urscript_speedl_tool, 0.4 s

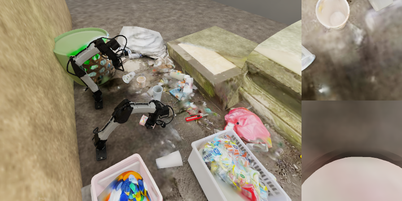R -8 1005 595, -23 97 13, -40 2 -91, 94. L -240 717 962, 46 88 12, 26 -1 -96, 94. Camera 1034, 0 77 64, 100 0 0

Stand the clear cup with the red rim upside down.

speedl(in_tool([0.001, 0.001, 0.002, 0.00, -0.01, 0.00]), a=5) # right
rq_move(0) # right
speedl(in_tool([0.000, 0.000, 0.000, 0.00, 0.00, 0.00]), a=5) # left
rq_move(0) # left
